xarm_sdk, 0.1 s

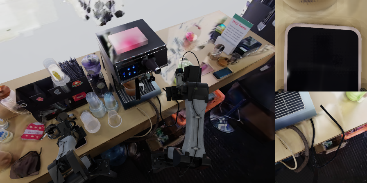R 271 -271 325, 50 0 -87, 1 -100 1, 92. L 194 345 14, 35 21 -91, 50 -87 0, 79. Camera -105 -42 959, 54 -4 -84, -9 -100 -1
right.set_servo_cartesian([271.0, -271.3, 325.1, 179.2, -30.0, 1.0])
right.set_gripper_position(850)
left.set_servo_cartesian([194.2, 344.5, 14.3, -179.7, -23.9, 29.9])
left.set_gripper_position(731)

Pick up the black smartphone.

right.set_servo_cartesian([265.4, -242.5, 325.2, 189.2, -31.8, -4.6])
left.set_servo_cartesian([179.7, 343.7, 49.9, -179.8, -23.5, 29.9])
left.set_gripper_position(357)
